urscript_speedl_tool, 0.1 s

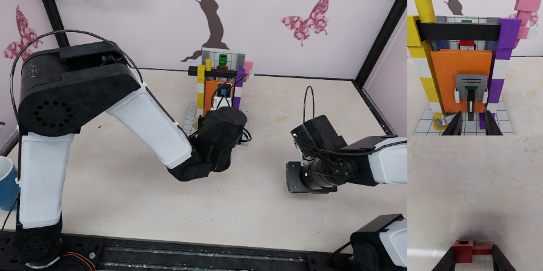R 249 522 390, 0 87 50, 100 -1 0, 40. L 61 412 522, 13 13 98, 99 -2 -13, 27. Camera 543, 2 69 72, 100 -3 0

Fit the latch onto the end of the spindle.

speedl(in_tool([0.000, 0.000, 0.000, 0.00, 0.00, 0.00]), a=5) # right
rq_move(255) # right
speedl(in_tool([0.009, 0.000, 0.059, 0.02, 0.01, -0.04]), a=5) # left
rq_move(191) # left
